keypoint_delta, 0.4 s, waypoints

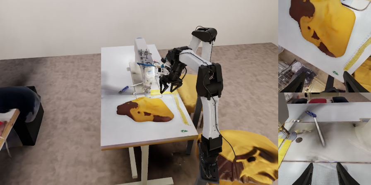R 154 842 1306, -87 47 -18, -19 3 98, 48. L 156 701 925, -30 95 -6, 81 29 51, 74. Camera 885, 0 61 79, 100 0 0

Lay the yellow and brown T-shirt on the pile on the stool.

R499497501499491491492488499 L517535551498501468499495495
